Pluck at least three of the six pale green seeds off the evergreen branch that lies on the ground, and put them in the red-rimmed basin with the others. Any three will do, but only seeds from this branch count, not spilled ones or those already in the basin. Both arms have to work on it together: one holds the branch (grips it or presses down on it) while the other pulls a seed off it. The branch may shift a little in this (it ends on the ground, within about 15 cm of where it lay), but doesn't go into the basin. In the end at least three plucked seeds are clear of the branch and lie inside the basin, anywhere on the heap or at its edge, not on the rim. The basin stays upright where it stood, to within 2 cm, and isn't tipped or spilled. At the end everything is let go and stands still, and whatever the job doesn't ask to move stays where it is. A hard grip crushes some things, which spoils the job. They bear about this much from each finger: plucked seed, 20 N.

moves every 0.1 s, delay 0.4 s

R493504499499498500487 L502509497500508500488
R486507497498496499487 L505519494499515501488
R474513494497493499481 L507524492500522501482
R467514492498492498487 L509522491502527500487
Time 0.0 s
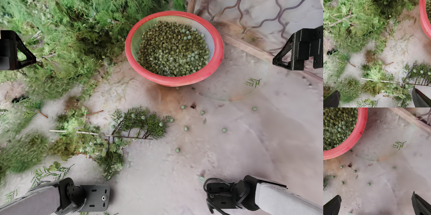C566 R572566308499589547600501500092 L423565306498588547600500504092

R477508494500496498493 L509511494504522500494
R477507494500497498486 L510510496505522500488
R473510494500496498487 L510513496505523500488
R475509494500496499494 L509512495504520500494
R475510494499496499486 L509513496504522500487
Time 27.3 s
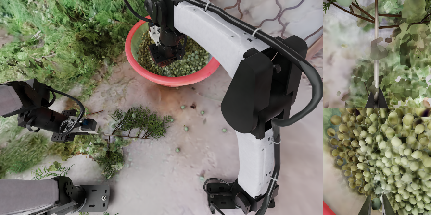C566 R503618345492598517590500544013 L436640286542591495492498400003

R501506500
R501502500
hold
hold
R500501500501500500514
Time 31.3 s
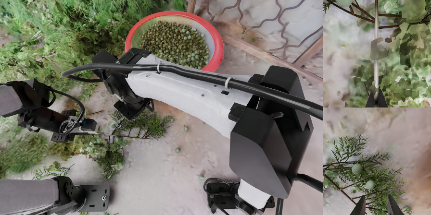C566 R479627302491599508565500576027 L436640286542591495492498400003

R495492496502498503500
R494490496502498503500
R494490496502498503500
R494490497502499503500
R494490497502499503500
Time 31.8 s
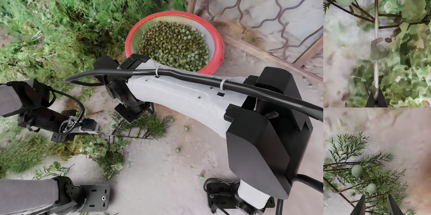C566 R479629302491599508564500576027 L436640286542591495492498400003

R495490497502499502500
R497492499
R499495500
R500498501
hold
hold
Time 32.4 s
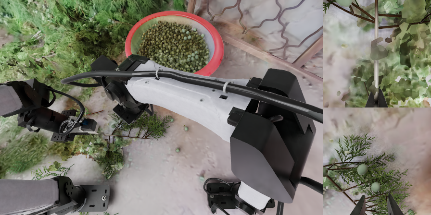C566 R478627301489599509563500577027 L436640286542591495492498400003

R498509502
R496519503
R496526503
R500532500498500497500
R503530498497500496495
R505527497496500495495
R505522497496500496494
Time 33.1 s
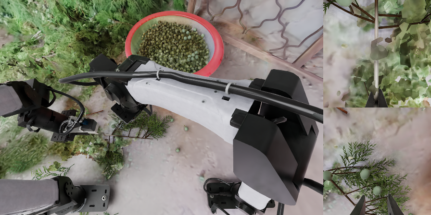C566 R475627302485598512563500578027 L436640286542591495492498400003

R504520497497500496494
R504520497497500496494
R504519498497500496494
R504516498497500496500
R503513497497500497500
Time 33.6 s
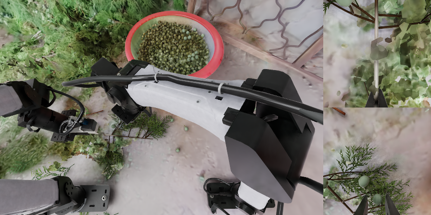C566 R475630302485598513563500578018 L436640286542591495492498400003

R503512497497500497500
R503511497498500498500
R503506497498500498500
R503503497498500498500
R503492497
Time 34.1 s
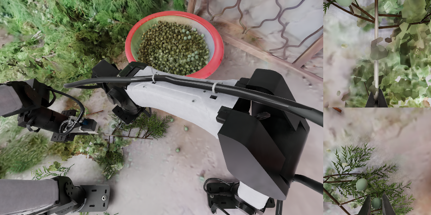C566 R475632303486598512563499577013 L436640286542591495492498400003

R503481498
R501465499
R500451500
R497458503
R490466508505500506500
R492474507505500505500
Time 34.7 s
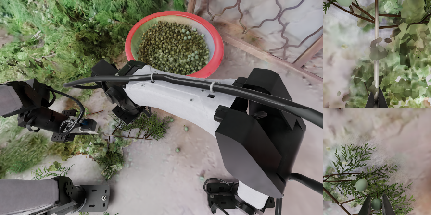C566 R476630301490599509563500578013 L437640286542590495490499400003

R494476506504500505500
R494476506504500505500
R494477505504500505500
R495480505504500504500
R498483503503500504500
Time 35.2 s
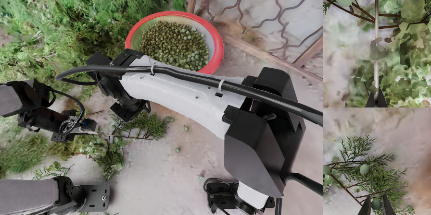C566 R477625301492599507563500578013 L436640286542591495491498400003

R499486502503500503500
R500491501
R500497500
hold
hold
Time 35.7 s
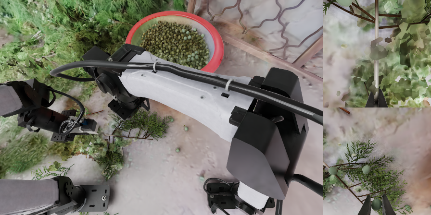C566 R476621302488599510563500578013 L436640286542591495492498400003

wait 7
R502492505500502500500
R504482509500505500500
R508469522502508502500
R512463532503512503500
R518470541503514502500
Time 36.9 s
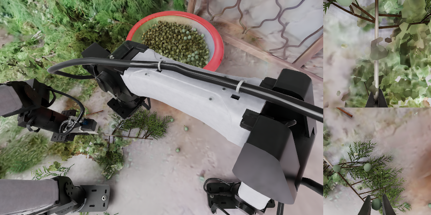C566 R476619302488599510563500578013 L436640286542591495492498400003

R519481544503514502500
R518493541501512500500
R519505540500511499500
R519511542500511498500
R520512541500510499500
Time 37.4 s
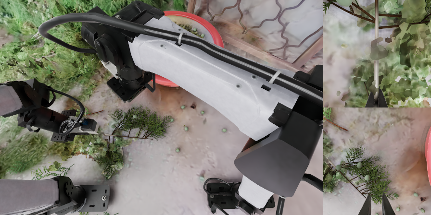C566 R479604310485598515570500571013 L436640286542591495492498400003

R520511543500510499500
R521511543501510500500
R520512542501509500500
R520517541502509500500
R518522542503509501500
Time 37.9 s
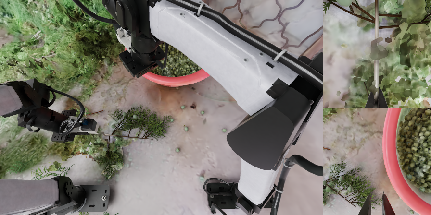C566 R487601328484597520580501560013 L436640286542591495492498400003

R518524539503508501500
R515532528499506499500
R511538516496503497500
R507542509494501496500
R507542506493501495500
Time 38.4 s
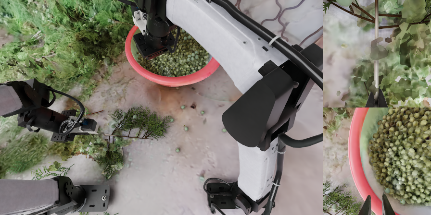C566 R493602344483594528587501549013 L436640286542591495492498400003

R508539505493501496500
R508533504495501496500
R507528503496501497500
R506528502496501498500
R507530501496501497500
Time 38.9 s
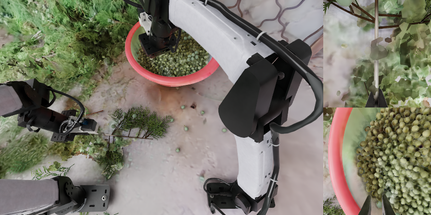C566 R495610348485595526588501547013 L436640286542591495492498400003

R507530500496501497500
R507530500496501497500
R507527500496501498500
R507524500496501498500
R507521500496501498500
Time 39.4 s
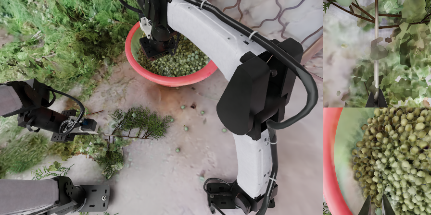C566 R495613349485595526588501547013 L436640286542591495492498400003

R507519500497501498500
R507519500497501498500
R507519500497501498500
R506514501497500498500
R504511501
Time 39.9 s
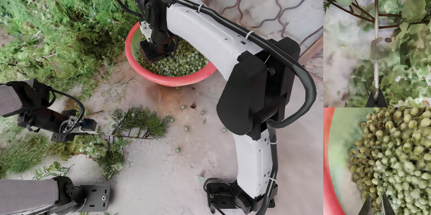C566 R495615349485595526588501547013 L436640286542591495492498400003

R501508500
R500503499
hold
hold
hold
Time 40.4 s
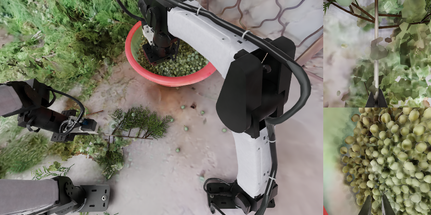C566 R497620349488596523588500547013 L436640286542591495492498400003

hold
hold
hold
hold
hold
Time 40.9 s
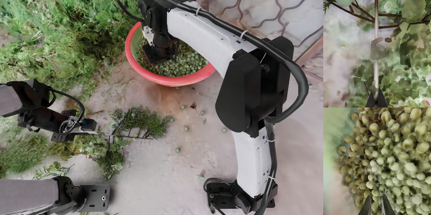C566 R497620349488596523588500547013 L436640286542591495492498400003

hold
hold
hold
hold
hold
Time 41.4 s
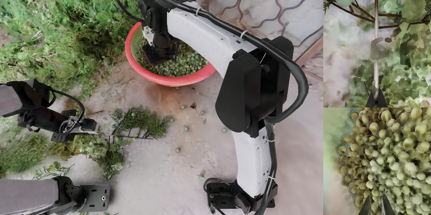C566 R497620349488597523588500547013 L436640286542591495492498400003

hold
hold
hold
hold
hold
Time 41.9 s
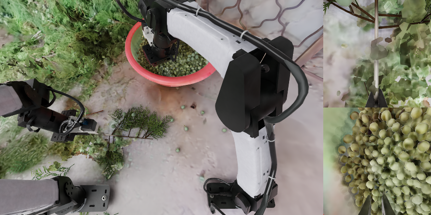C566 R497620349488597523588500547013 L436640286542591495492498400003

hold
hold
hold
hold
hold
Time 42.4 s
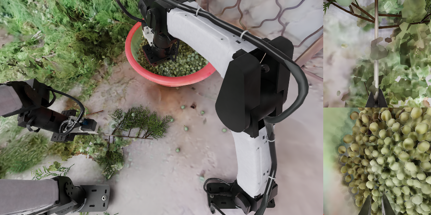C566 R497620349488597523588500547013 L436640286542591495492498400003

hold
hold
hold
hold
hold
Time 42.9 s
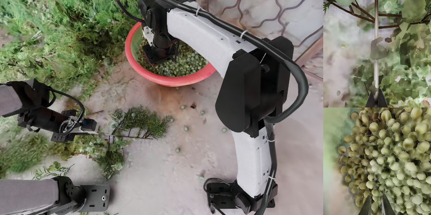C566 R497620349488597523588500547013 L436640286542591495492498400003

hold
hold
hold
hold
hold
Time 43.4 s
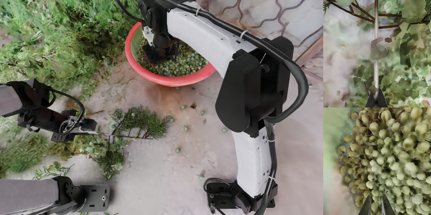C566 R497620349488597523588500547013 L436640286542591495492498400003

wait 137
R500488500501499500515
R500476500501497500515
R495458494504494502507
R488444490508491504500
R485455477504491502500
R479465468501490500500
R476479463497490498500
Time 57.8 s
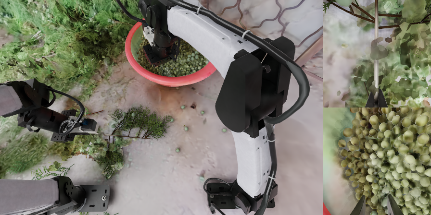C566 R498618348489597521588500548027 L436640286542591495492498400003

R477489462497491498500
R478492463499492500500
R480492460499493500500
R486493473500496500500
R486499473500497500500
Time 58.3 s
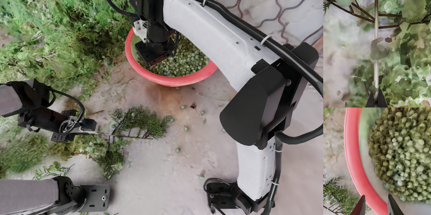C566 R492606335489598518581499559027 L436640286542591495492498400003

R487505469499497499500
R483507462499496499500
R482512462499495500500
R484518466499495500500
R487524468499496499500
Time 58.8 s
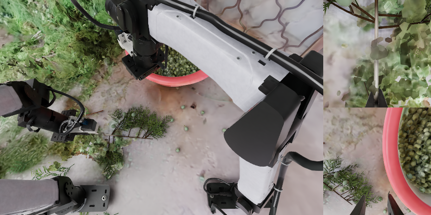C566 R486605321488598514575499566027 L436640286542591495492498400003

R490527474499496499500
R493526480499497499500
R495522487499497499500
R496518490
R495515491500498500500
